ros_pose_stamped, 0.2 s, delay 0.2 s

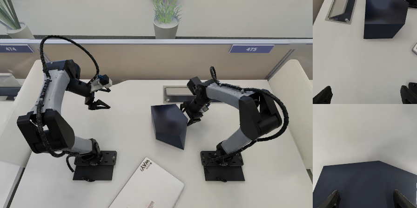R 194 -140 63, -20 38 -91, -91 -42 2, 73. L 220 234 218, 6 -69 -72, -99 -15 6, 93. Camera -179 8 831, 52 0 -86, 0 -100 0
right_pose: {position: {x: 0.1937, y: -0.1397, z: 0.0627}, orientation: {x: -0.822, y: 0.526, z: 0.188, w: 0.109}}
right_gripper: {position: 0.0733}
left_pose: {position: {x: 0.2204, y: 0.2343, z: 0.2176}, orientation: {x: 0.711, y: -0.596, z: 0.266, w: 0.263}}
left_gripper: {position: 0.0932}

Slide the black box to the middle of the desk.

right_pose: {position: {x: 0.1953, y: -0.0950, z: 0.0686}, orientation: {x: -0.833, y: 0.494, z: 0.209, w: 0.133}}
right_gripper: {position: 0.0727}
left_pose: {position: {x: 0.2304, y: 0.2932, z: 0.2147}, orientation: {x: 0.761, y: -0.540, z: 0.289, w: 0.212}}
